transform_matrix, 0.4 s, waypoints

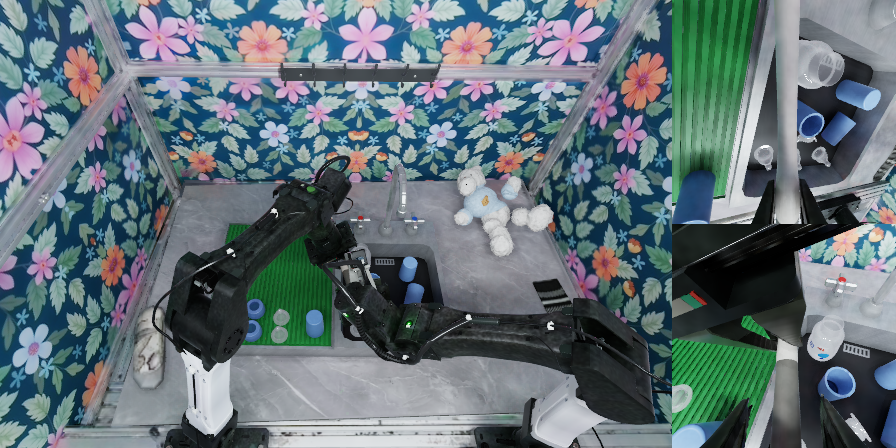R 279 39 163, 81 25 -53, 30 -95 -1, 51. L 341 59 165, 8 -34 -94, 26 -90 35, 17. Camera -116 86 856, 63 -2 -77, -1 -100 1
right matrix: 0.511 0.298 0.807 0.279 0.154 -0.955 0.255 0.039 0.846 -0.006 -0.533 0.163; gripper: 0.051
left matrix: 0.961 0.263 0.081 0.341 0.274 -0.898 -0.345 0.059 -0.018 0.354 -0.935 0.165; gripper: 0.017

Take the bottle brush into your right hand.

right matrix: 0.510 0.302 0.805 0.278 0.161 -0.953 0.255 0.039 0.845 -0.001 -0.535 0.162; gripper: 0.011
left matrix: 0.961 0.262 0.083 0.341 0.274 -0.897 -0.346 0.059 -0.016 0.355 -0.935 0.165; gripper: 0.003
